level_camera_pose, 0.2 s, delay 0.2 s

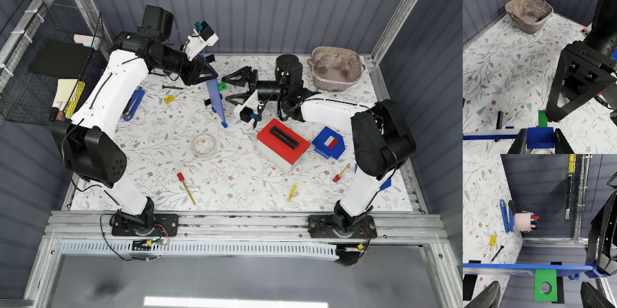R -18 607 547, -97 13 18, -11 -99 11, 70. L -63 548 555, 74 61 28, 43 -13 -89, 23. Camera 840, -1 88 47, 100 1 0
R495652387403513518489401511070 L484637389574561528543487411023

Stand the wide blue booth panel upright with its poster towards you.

R493651389403512520490401511070 L484638389574561527543487411000
